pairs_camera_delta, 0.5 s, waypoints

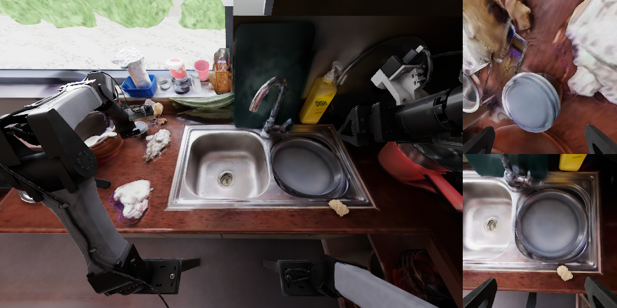R 288 -47 326, -1 7 100, 100 -2 1, 92. L -424 -118 650, -13 21 97, 45 88 -13, 92. Camera 760, 0 -55 -83

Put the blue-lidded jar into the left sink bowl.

L: position x=+3 y=-17 z=+6 rotation rx=-9.7 ry=-3.9 rz=+26.7
